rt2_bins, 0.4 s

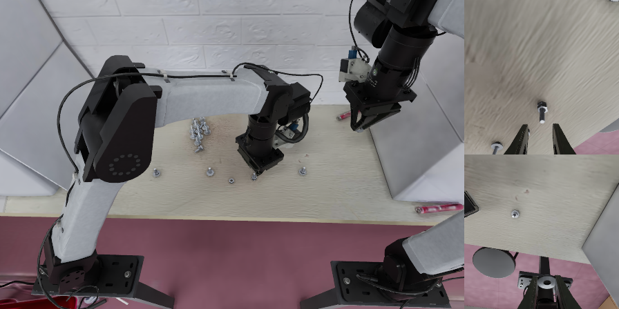R 262 -249 193, -2 -1 -100, 23 -97 0, 19. L 244 -46 47, -2 2 -100, -82 -57 0, 26. Camera -83 -5 556, 59 3 -81, 3 -100 -2

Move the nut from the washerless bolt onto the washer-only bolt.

0 128 128 128 128 128 128 216 126 127 119 128 127 147 184
